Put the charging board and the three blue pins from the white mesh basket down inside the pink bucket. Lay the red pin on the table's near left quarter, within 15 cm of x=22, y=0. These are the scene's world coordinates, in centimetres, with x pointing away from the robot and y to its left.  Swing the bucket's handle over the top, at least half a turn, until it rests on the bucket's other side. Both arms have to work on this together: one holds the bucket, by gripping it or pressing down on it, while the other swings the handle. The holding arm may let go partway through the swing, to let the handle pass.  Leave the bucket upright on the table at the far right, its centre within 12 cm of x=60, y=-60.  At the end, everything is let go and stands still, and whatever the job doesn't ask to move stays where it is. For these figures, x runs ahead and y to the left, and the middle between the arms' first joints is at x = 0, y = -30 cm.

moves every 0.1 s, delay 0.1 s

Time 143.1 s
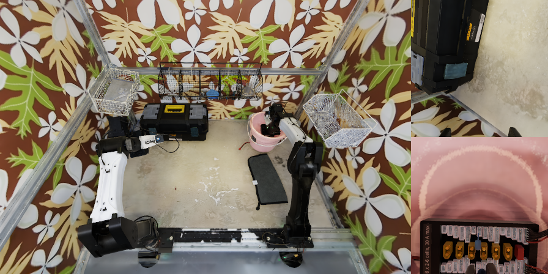C551 R595697420500593537600500500006 L436651371513576564520561423045

R498515511504501501495
R498512512504501501495
R498509513505501501495
R498506514505501501495
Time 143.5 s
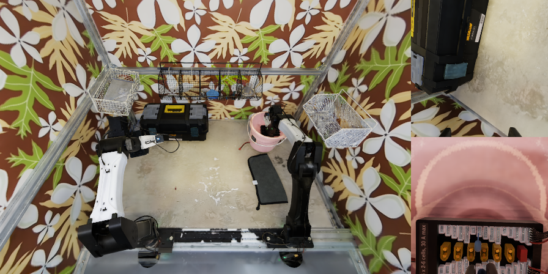C551 R595700419500593536600500500006 L436651371513576564520561423045

R498507513505501501495
R498507512504501501495
R498506511504501501495
R499504508503501501495
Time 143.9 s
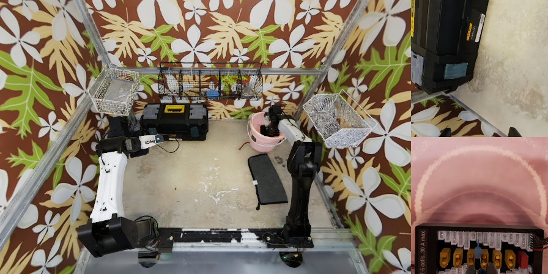C551 R595701421500593538600500499006 L436651371513576564520561423045

R499501506
R499498503
R499499501
hold
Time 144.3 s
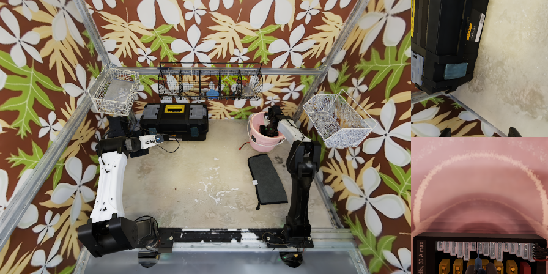C551 R595701423500592540600500498006 L436651371513576564520561423045

hold
hold
hold
R501499499500500499531
R500499499500500499531
